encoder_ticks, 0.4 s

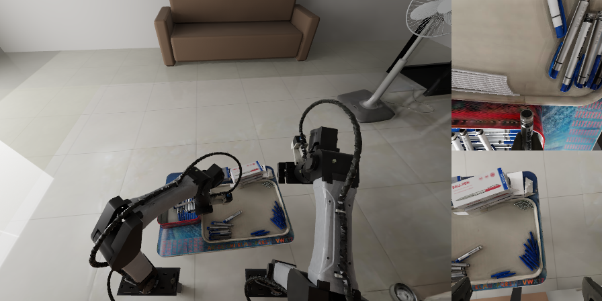R joints -13 77 98 -83 -6 -12, 275 -274 312, 48 0 -88, 1 -100 0, 93. L joints -39 98 73 -64 0 41, 241 39 95, 1 -1 -100, -98 -18 -1, 8. Camera -53 -47 824, 64 0 -76, 1 -100 1
1905,2920,3160,1101,1982,1915,93,1607,3162,2878,1318,2045,2513,8

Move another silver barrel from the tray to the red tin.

1905,2920,3160,1101,1982,1915,93,1764,3163,2870,1310,2040,2688,4
